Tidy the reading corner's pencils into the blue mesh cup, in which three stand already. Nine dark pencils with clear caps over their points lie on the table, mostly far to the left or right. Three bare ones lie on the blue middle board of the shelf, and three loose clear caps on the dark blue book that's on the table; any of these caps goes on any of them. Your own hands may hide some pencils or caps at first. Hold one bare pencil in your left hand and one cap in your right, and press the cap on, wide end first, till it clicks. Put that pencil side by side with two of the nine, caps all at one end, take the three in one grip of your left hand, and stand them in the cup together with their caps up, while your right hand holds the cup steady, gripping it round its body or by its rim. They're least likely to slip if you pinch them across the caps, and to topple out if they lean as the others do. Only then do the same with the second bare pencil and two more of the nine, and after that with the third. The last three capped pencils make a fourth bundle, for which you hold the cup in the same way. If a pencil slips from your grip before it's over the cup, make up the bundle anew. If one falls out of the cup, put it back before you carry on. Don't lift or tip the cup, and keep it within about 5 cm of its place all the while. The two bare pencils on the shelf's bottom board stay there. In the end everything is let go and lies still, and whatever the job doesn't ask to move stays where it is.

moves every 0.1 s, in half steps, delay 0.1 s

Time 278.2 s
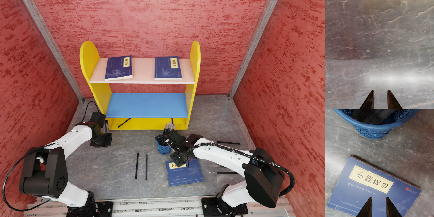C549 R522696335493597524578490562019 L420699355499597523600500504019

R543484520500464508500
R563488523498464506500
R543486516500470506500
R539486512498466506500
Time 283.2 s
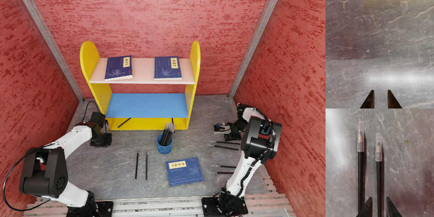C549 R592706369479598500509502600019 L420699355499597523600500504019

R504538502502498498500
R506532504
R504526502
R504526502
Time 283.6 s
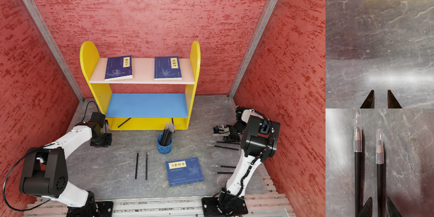C549 R592711369479598499508503600019 L420699355499597523600500504019

R504526500
R504528500
R502528500
R502520500
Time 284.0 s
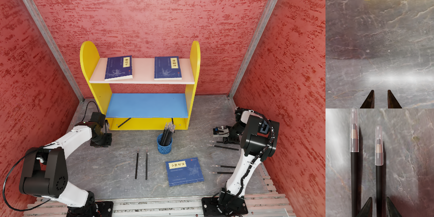C549 R593713369479598500508502600019 L420699355499597523600500504019

R502514500
R502510500
R502510498
R502510498
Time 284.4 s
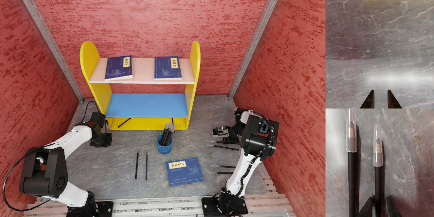C549 R593714369479598500508502600019 L420699355499597523600500504019

R502510498
R502510498
R502510498
R500510496
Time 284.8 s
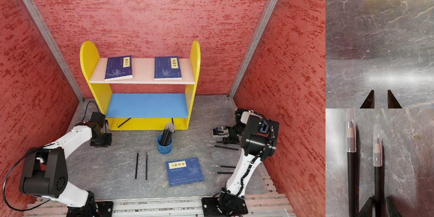C549 R593714369478598500508501600019 L420699355499597523600500504019

R500508496
R500508496
R502510496
R502510498
R502510498498500498481
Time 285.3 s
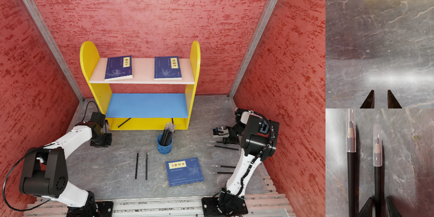C549 R593714369478598501508501600019 L420699355499597523600500504019

R500510496498500498481
R500506494498500498494
R500506494498500498494
R502504494498500498494
R502482494
R500458494
R489422479498512498494
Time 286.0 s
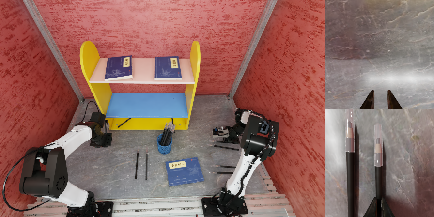C549 R593714369478598501508501600007 L420699355499597523600500504019

R478388465498524498494
R466380454502528496494
R453398438500530498494
R442428425494528500494
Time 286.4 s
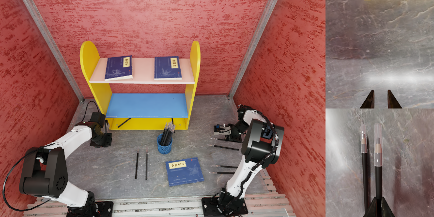C549 R591702365480598505517498599007 L420699355499597523600500504019

R453456442492522502494
R457454446494524502494
R457450446498526500494
R447442435498528500494
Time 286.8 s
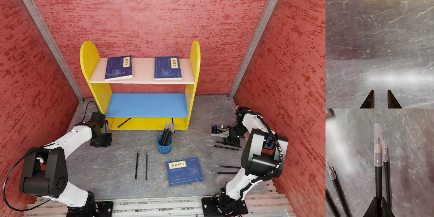C549 R584696356480598505526501596007 L420699355499597523600500504019

R459448450500522500494
R459452450498524500494
R455456446496526500494
R443452433496528500494
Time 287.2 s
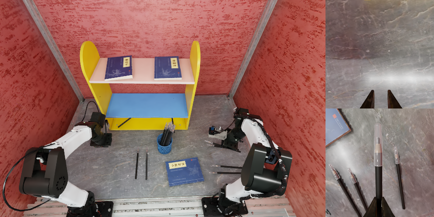C549 R578690350481598508535499594007 L420699355499597523600500504019

R459456448498524500494
R459460448498528500494
R453466445496530500494
R439464439496532498494
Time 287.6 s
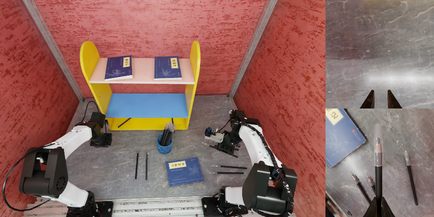C549 R570684342481598510543499590007 L420699355499597523600500504019

R456466452498528498494
R456470458498532498494
R448478459496532496494
R432476454496532496494
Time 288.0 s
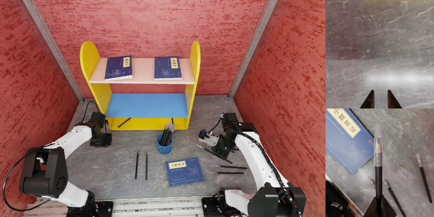C549 R561680334481598511551501586007 L420699355499597523600500504019

R454478466498530496494
R455482476500536498494
R449486483502538496494
R427486480504536498494
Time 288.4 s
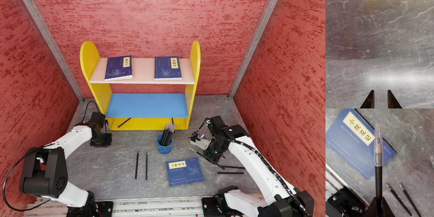C549 R550678328483598509558503581007 L420699355499597523600500504019

R446486493508534498494
R446484503510538501494
R436482507512540501494
R416480504514538503494
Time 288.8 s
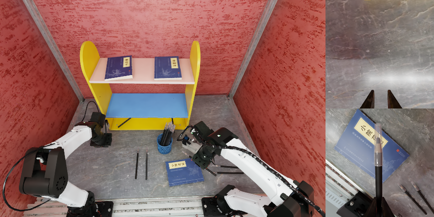C549 R539680322488599507566503575007 L420699355499597523600500504019

R429474512516534507494
R429470516518536509494
R421468514518538509494
R404470507516534509494
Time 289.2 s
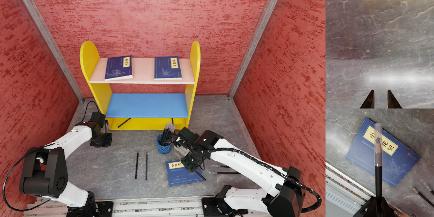C549 R530680319491599508573501569007 L420699355499597523600500504019

R421470510515530511494
R423476516515534511494
R417478516515534511494
R399480515515534511494
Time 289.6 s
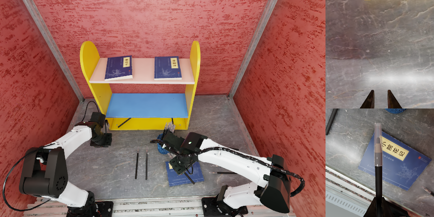C549 R518680317494599510580499560007 L420699355499597523600500504019

R419480516515528513494
R421484526515530513494
R418492534515532513494
R402500539513532511494
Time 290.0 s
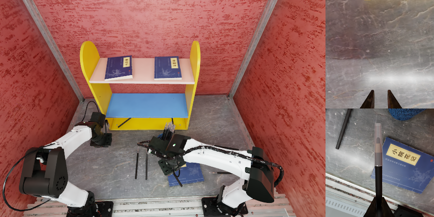C549 R507683317496599512586497550007 L420699355499597523600500504019

R420496534513526513494
R424498538515526513494
R424500544515528513494
R409508551515530513494
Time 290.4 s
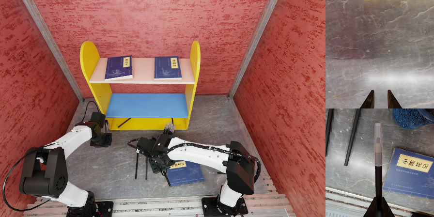C549 R497687320498599513592496540007 L420699355499597523600500504019

R426504542513524511494
R430504544513522511494
R427504550515524511494
R417512560515526511494
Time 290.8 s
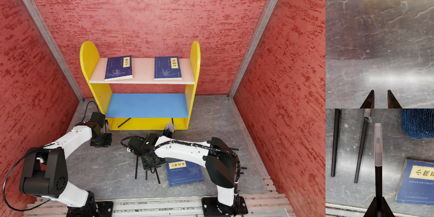C549 R488693325500599513595496530007 L420699355499597523600500504019

R435508551515522511494
R440508547513522511494
R443504549513524511494
R439504553513524511494
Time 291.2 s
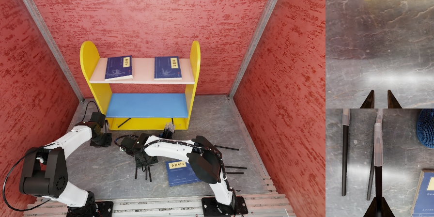C549 R480699328501599514597496523007 L420699355499597523600500504019

R447506549514522509494
R458500542514518507494
R466494536514516507494
R472492533514516507494
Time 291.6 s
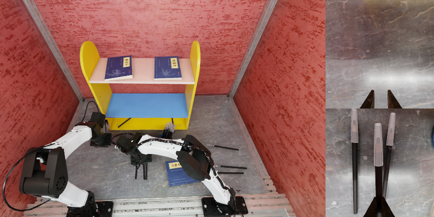C549 R473705333502599514599496514007 L420699355499597523600500504019

R478494529514514507494
R480494529514512507494
R478494529514512507494
R478494529514512507494
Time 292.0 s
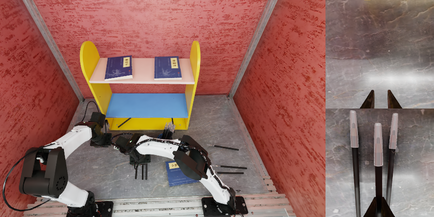C549 R472707334502599514599496510007 L420699355499597523600500504019

R478494529514512507494
R478488529514510507494
R479480527514508509494
R479476527514506509494
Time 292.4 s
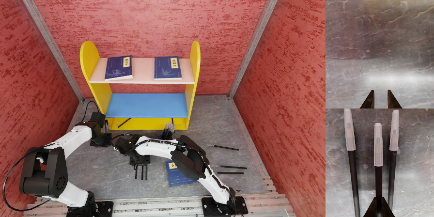C549 R472710334504599514600495508007 L420699355499597523600500504019

R481474527514506509494
R483474525514506507494
R483474525514506507494
R485478521512504507494
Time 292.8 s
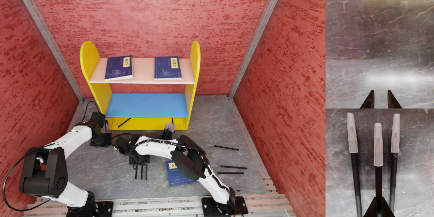C549 R471710335503599515600496507007 L420699355499597523600500504019

R491486514508502504494
R498492508
R498494504
R498494502
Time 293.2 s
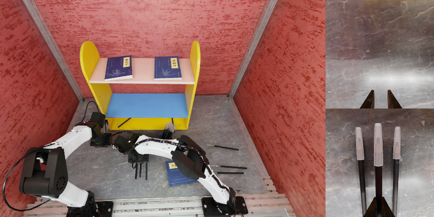C549 R469708337501598520600498505007 L420699355499597523600500504019

R498494500
R498494500
R498494500
R498494500
R498496500
R498494500
R498494500
R498496498
R500496498
R500506498
R500516500
R502524498
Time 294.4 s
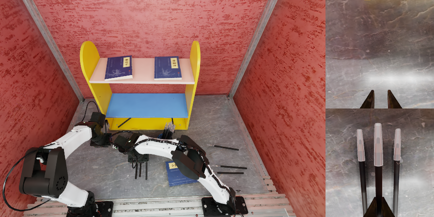C549 R469708338500598521600499505007 L420699355499597523600500504019

R506528498
R510534497
R508534496
R510538495
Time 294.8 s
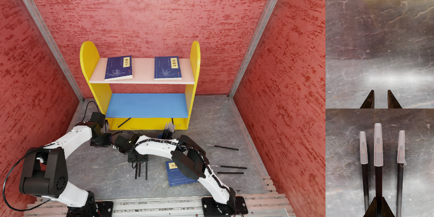C549 R468709338498598521600501505007 L420699355499597523600500504019

R510540493496500494494
R512538493496500494494
R512534493496500494494
R514534493496500492494
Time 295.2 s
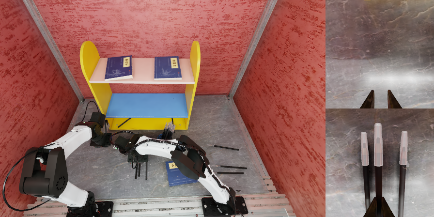C549 R468710339497598522600502505007 L420699355499597523600500504019

R514534491496500492494
R514532491496500492494
R514532491496500492494
R514530493496500492494
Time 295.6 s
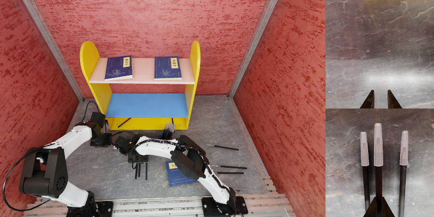C549 R468711338497598522600502505007 L420699355499597523600500504019

R510524495496500494494
R506520494
R502510496
hold
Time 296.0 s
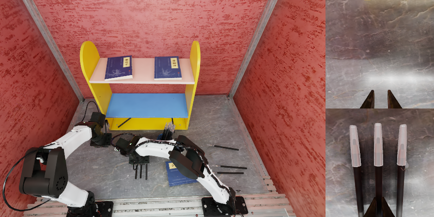C549 R469714338500598521600499505007 L420699355499597523600500504019

hold
hold
R498498498500500500514 L500500500500500500540
R498498500500500500513 L498500500500500500540
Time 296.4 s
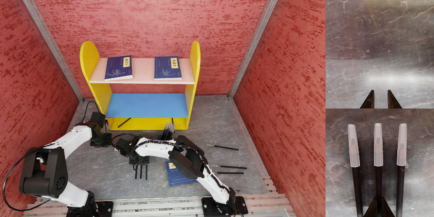C549 R470714338501598520600498505008 L420699355499597523600500504028

R500498500500500500510 L500500500500500500540
L500500500500500500522
L500500500500500500512
hold
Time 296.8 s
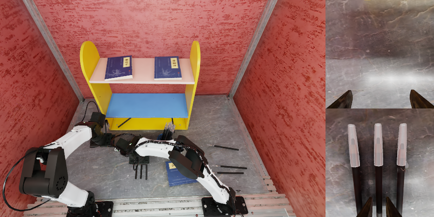C549 R470714338501598520600498505019 L420699355499597523600500504078

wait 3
R500490500
R500480500
R498470500
R498460500502498502500
R502440498506490506500
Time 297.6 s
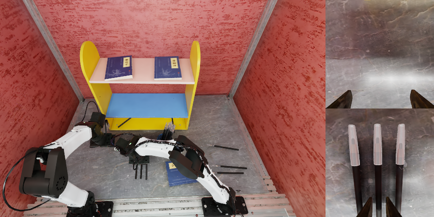C549 R470713338501598520600498505019 L420699355499597523600500504079

R510420497511480511500
R524398491519470515500
R535388488525462521500
R520412495523468519500
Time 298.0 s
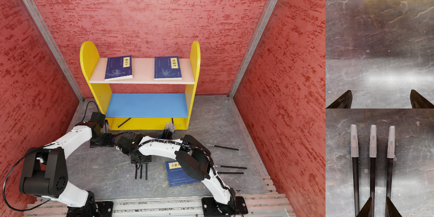C549 R474706336498597522599500512019 L420699355499597523600500504079

R520422495523466519500 L516502497498500500500
R522430493525464519500 L530504494
R531442490521468515500 L530504494496500500500
R530430496525466519500 L551506487494498500500
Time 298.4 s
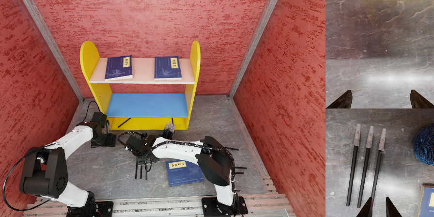C549 R479697334489595527597504525019 L422699355499597523600500504079

R528428501527464525500 L565510483492496500500
R526444503525468519500 L559510485492496502500
R535448512525468521500 L561512485490494501500
R543452522525466523500 L561512487490492501500
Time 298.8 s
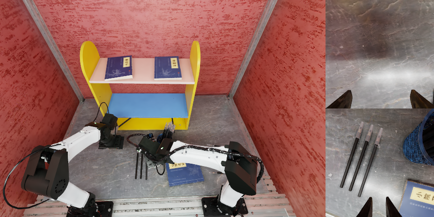C549 R488689331477592533591508541019 L434700353500598521600500500079

R547462520523468521500 L553510489492490502500
R547458520523464523500 L561510485490492501500
R541458522525460527500 L563512483490490501500
R537466520523462523500 L555512487490492501500
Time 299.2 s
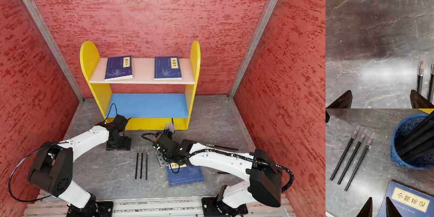C549 R498686333469588536586509551019 L443701351500598518600500500079

R539468520525460523500 L561514483490492501500
R537468522527454525500 L563514483490492503500
R533474520523458523500 L555512485490492503500
R529480526527456525500 L563512483490492503500
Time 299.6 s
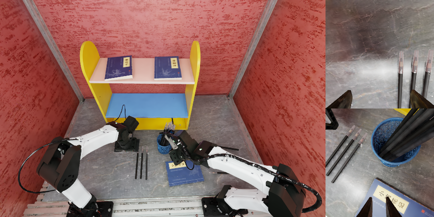C549 R512685337458582538577511563019 L455702349500599515600499501079

R521490527529450526500 L565514481490492503500
R513492523527454523500 L553514485490492503500
R511496529529452526500 L543514482490492503500
R504496534533448528500 L531512484490492505500
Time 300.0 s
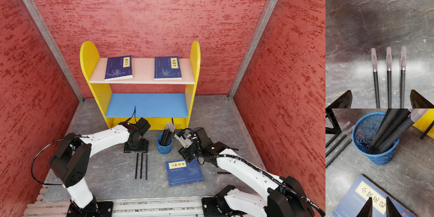C549 R521688341450579536570512571019 L466703348501599513600499501079

R506500534531454526500 L525512487492492504500
R500504530533454526500 L514512491492494504500
R489498525535452526500 L505510488492496504500
R487496525533456526500 L498508492494496504500
